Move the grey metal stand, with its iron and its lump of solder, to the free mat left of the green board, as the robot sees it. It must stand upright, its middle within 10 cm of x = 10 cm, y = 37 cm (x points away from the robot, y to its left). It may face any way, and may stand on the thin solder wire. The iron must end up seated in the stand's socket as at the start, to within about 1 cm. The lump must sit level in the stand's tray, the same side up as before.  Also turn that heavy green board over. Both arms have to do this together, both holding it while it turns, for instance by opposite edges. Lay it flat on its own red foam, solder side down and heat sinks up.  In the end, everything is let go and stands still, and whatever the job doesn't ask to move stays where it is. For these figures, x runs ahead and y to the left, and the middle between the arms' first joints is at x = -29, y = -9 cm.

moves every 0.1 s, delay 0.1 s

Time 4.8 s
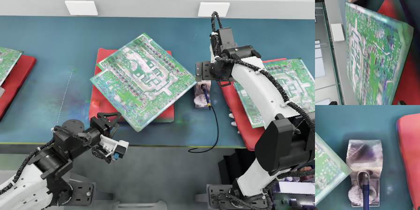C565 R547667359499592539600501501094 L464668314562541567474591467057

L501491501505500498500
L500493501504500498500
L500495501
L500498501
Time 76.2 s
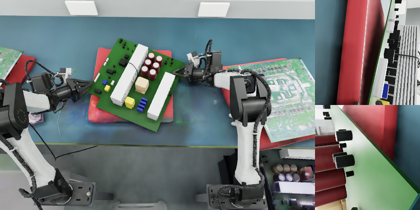C565 R515698382407530523531595503020 L425695365577530556530405509016

R492498494498497502500 L503499499
R493498494498497502500 L503499499
R493498495498497502500 L503498499
R493498495498497502500 L502498499
R493498495498497502500 L502498499
R492498495498497502500 L503498499
R493498495498497502500 L502498499
R493498495498497502500 L502498499
R493498495498497502500 L502498499
R493499495498498502500 L502498499
R493498495498498500514 L502498499500501501500
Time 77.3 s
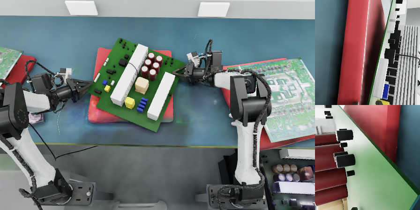C565 R515698382407529522530595503020 L425695365577530556530405509016

R493498495499499498500 L501498499500500502500
R495499496500502493500 L500497498500498507511
R497498497502505488495 L497495499500495512511
R503498498504507483504 L492494498500493517513
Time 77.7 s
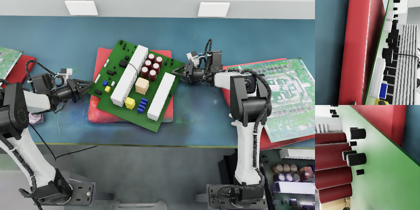C565 R515697381407529522531595505034 L426696365577532556532406510025

R510500500504508481505 L486487499502492520508
R522503504504508480506 L475485498502493520508
R533508507503509481500 L466492495500492518500
R536512509502509484500 L461510493495490516500
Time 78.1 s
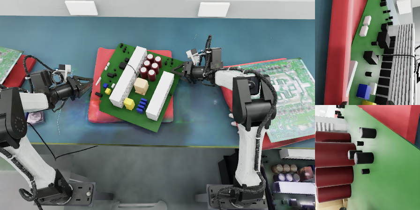C565 R514693380411538524541591509041 L426688365573536558543410501037

R542511513502511485500 L455526492490487515505
R544508516503511485500 L452529492488485515505
R547505518503512486500 L452526494489485515500
R549502520504513486500 L454523496490485515500
